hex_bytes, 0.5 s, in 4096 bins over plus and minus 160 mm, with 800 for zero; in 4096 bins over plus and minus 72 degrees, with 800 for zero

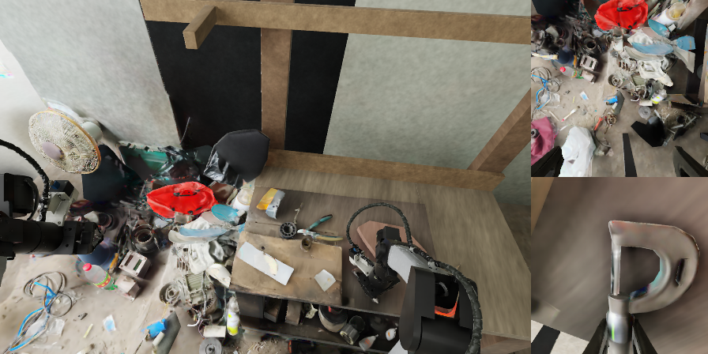R 320 870 307, 1 100 -1, 89 0 46, 22. L -416 564 314, 0 88 48, 100 0 0, 93. Camera 874, 0 75 66, 100 0 0

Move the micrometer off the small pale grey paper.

7FD7FD80E8057F97FE9E0800800800800800800000
